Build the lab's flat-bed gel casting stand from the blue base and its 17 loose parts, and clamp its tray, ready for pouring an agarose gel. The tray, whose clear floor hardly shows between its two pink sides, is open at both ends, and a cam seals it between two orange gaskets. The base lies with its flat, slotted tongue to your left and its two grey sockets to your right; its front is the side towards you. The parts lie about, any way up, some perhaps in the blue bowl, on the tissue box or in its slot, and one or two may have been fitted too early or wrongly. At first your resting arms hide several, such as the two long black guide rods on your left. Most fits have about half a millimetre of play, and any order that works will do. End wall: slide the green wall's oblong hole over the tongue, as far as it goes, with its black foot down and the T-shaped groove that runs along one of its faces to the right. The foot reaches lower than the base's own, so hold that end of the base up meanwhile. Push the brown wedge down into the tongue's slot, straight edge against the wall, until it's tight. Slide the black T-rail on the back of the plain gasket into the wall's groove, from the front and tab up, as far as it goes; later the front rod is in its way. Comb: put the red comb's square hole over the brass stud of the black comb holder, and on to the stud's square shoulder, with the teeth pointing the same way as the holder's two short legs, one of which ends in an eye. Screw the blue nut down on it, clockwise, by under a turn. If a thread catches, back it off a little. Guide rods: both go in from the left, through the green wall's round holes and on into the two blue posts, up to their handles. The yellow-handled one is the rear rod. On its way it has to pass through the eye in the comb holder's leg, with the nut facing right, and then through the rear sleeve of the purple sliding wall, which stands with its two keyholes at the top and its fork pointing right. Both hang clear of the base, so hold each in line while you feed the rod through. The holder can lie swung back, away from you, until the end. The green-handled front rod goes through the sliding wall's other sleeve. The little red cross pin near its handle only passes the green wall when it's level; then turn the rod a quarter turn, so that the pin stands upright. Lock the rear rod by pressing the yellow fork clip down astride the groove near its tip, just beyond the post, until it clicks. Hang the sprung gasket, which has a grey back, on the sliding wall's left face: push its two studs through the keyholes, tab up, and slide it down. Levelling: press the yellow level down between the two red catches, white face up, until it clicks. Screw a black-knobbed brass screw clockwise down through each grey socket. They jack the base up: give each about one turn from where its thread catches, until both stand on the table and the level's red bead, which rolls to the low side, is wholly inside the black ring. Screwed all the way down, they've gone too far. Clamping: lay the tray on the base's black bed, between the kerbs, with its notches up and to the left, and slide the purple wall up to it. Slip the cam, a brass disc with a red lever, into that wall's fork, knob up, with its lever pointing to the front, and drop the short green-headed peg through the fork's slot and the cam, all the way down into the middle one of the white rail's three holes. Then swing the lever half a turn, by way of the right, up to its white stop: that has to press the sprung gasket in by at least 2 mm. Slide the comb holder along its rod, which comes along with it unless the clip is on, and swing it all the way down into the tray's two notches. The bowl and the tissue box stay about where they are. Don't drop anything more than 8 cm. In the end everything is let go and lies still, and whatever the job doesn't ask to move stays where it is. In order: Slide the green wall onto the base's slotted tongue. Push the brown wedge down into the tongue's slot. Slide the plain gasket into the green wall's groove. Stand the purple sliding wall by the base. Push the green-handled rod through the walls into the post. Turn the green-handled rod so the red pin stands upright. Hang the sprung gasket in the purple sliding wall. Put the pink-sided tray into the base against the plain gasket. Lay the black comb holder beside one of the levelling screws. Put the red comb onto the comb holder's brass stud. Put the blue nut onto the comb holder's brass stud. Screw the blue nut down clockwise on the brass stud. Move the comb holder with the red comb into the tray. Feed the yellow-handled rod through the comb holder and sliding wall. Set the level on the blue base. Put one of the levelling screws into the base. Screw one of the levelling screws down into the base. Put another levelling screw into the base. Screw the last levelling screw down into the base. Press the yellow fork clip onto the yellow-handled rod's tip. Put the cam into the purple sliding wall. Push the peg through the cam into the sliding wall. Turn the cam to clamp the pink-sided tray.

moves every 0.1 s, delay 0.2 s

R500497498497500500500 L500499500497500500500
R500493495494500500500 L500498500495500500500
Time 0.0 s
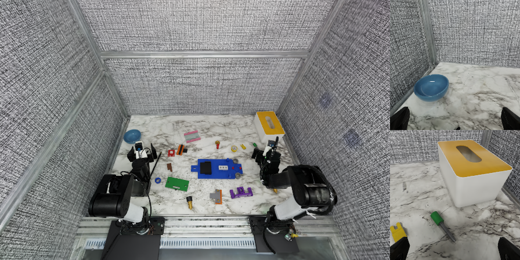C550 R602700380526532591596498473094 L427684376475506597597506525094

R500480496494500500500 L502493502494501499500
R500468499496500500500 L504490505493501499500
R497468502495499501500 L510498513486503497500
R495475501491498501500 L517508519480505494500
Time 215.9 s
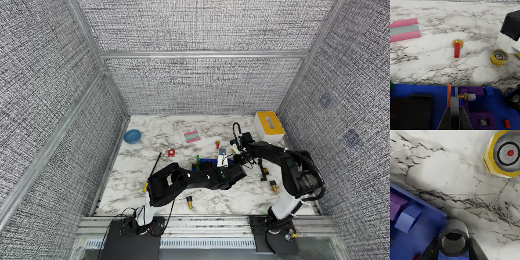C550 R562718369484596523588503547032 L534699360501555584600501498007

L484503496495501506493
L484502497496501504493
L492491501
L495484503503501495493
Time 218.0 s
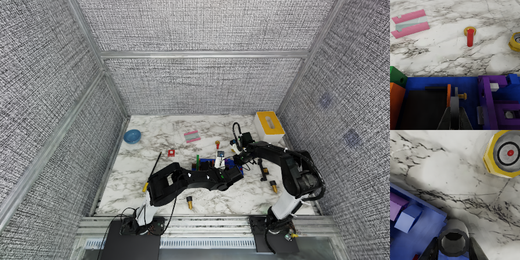C550 R562718369484596523588503547032 L528705358497557582599510497007

L498504498
L498504497
L498504498
L498504498
L498504498
L498504498
L498504497
L498504498
L498504498
L498504498
L500502499498501498493
L502499501499501494493
L503498501499501494493
L505497501499501494493
L509497500498502495493
L512497499498502496493
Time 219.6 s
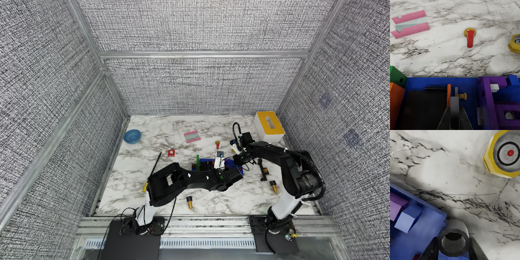C550 R562718369484596523588503547032 L528705358497556583600508498007

L512497499498502496493
L511497499498502495493
L511497499498502495493
L511497499498502495493
L511497499498502495493
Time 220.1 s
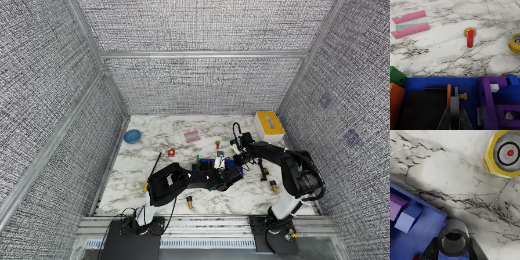C550 R562718369484596523588503547032 L528705358497556583600509498007

L511497499498502495493
L511497499498502495493
L510497499498502496493
L509498498499502496493
L507498498499501497493
L504498499
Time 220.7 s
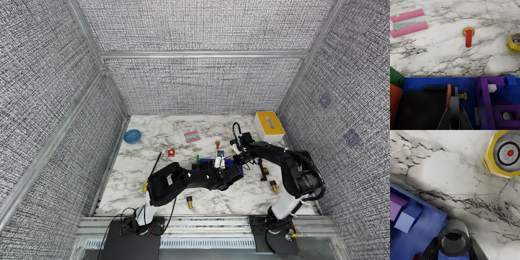C550 R562718369484596523588503547032 L529705358499558581600507497007

L503498500
hold
hold
hold
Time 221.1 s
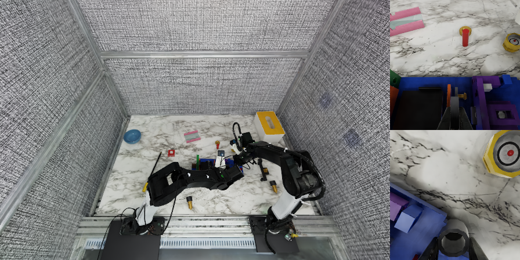C550 R562718369484596523588503547032 L530705358500559581600506496007

L505496501503499498493
L509493502505499497493
L508493502505499497493
L505493501505499498493
L502493501504499499493
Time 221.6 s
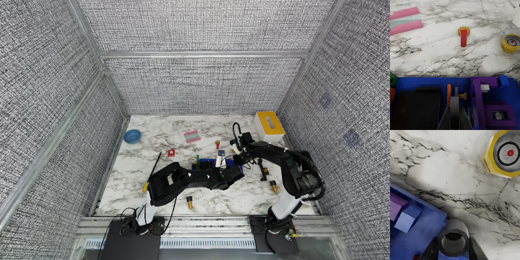C550 R562718369484596523588503547032 L532705359501558581600504496007

L501493501504499500493
L501493501504499500493
L501492501504499500493
L500493501504499500493
L500493501503499500493
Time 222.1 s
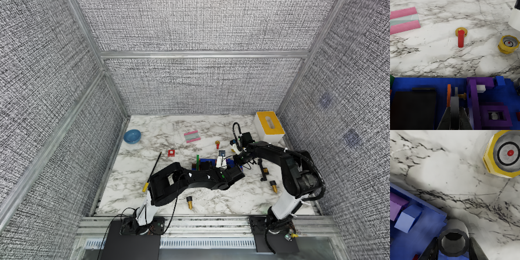C550 R562718369484596523588503547032 L532705358502558581600503496007

L499493502503499500493
L498493503503499501493
L498494503503499501493
L498494503503499500493
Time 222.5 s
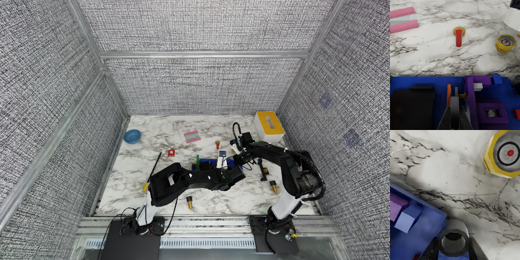C550 R562718369484596523588503547032 L533705358502558581600502495007

L498494503503499500493
L498494503503499500493
L498495502
L498496502
L499496501
L499498500
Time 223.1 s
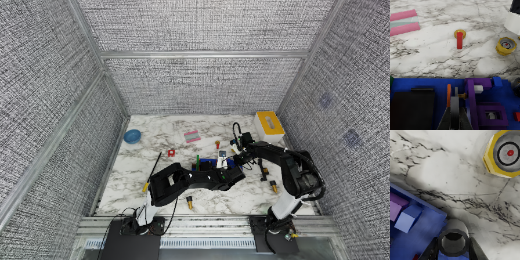C550 R562718369484596523588503547032 L533704358502556583600502496007

L499498500
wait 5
L499498500
L500498500
L500498500
L501497500
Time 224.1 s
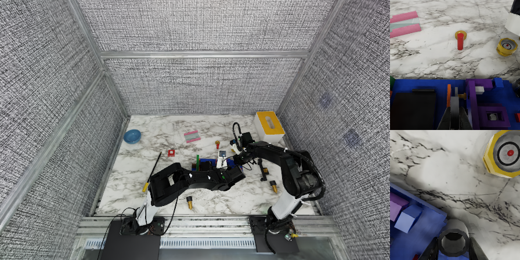C550 R562718369484596523588503547032 L532704358501556583600503496007

L501497500
L501496501500500500493
L502496502
L502497501
L502497501
